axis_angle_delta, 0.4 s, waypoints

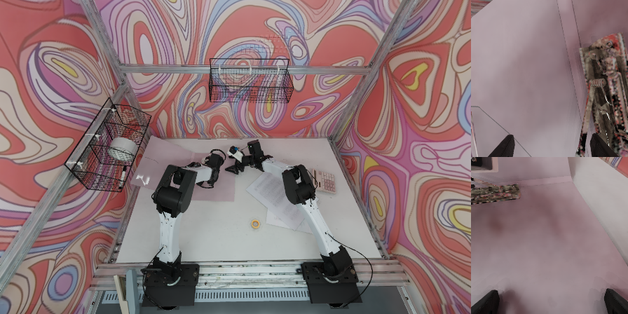R 537 91 18, 20 88 -42, 98 -22 0, 88. L 448 298 55, 45 75 -49, -22 -44 -87, 64. Camera -115 72 873, 63 -2 -78, -2 -100 1

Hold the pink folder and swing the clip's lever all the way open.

right position: -0.1 -0.6 -1.4; rotation: -0.63 0.60 -0.49 4.1; gripper: 8.8
left position: -0.8 0.4 0.1; rotation: 0.96 0.18 0.21 3.1; gripper: 6.4
